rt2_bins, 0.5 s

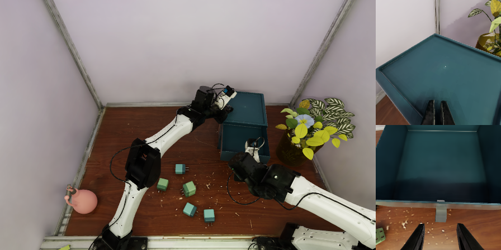R 246 -163 199, 71 -8 -70, -11 -99 0, 39. L 499 -130 240, 47 -79 -38, -86 -51 0, 8. Camera -122 48 893, 63 1 -78, 1 -100 0

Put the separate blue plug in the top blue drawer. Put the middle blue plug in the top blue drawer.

0 110 140 136 119 142 150 119 110 151 150 146 126 123 146
